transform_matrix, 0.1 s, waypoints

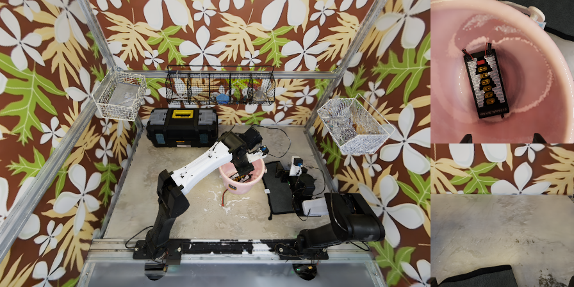R 360 -302 118, 98 -1 -21, -1 -100 1, 93. L 282 -63 215, 18 -29 -94, -93 -36 -6, 45. Camera -116 65 882, 63 0 -78, 0 -100 0
right matrix: 0.209 -0.008 0.978 0.360 0.013 -1.000 -0.011 -0.302 0.978 0.015 -0.209 0.118; gripper: 0.093
left matrix: 0.320 -0.931 0.177 0.282 -0.886 -0.360 -0.294 -0.063 0.337 -0.062 -0.939 0.215; gripper: 0.045

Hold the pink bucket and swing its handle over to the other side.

right matrix: 0.209 -0.008 0.978 0.360 0.012 -1.000 -0.011 -0.302 0.978 0.014 -0.209 0.118
left matrix: 0.082 -0.978 0.191 0.244 -0.958 -0.130 -0.256 -0.052 0.275 -0.162 -0.948 0.221; gripper: 0.044
